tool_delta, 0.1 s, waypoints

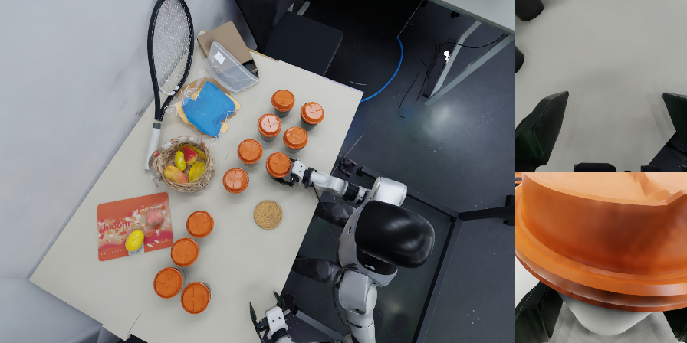R 74 925 264, -93 19 32, 33 0 94, 68. L 22 912 -186, -41 57 71, 91 22 35, 82. Camera 955, 0 96 27, 100 0 0

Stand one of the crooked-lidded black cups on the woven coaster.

R504501497500501500491 L500500500
